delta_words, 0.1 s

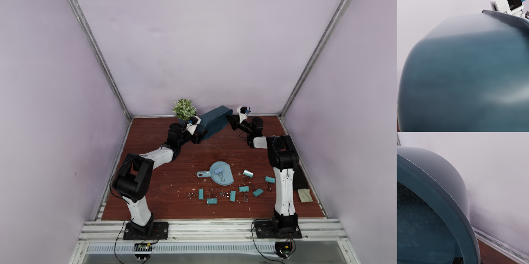R 176 701 705, -76 -8 64, 63 14 76, 4. L 8 662 578, 73 14 67, 66 9 -74, 67. Camera 874, -1 77 64, 100 1 0

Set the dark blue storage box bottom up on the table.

R down 6 tipnear 1 close 4 L down 6 near 1 tipnear 1 tipleft 1 close 41
